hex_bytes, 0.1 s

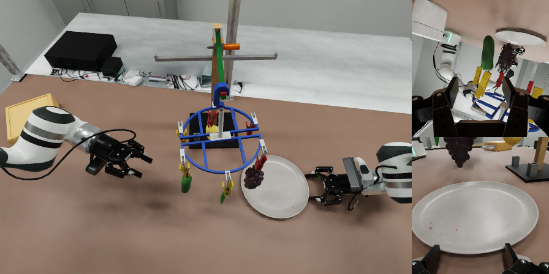R 389 825 334, -91 42 8, 10 2 99, 88. L -196 638 324, 89 27 -37, 30 27 92, 63. Camera 839, 0 82 57, 100 0 0

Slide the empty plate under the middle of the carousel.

8528018B680080080000080080080080080080047C
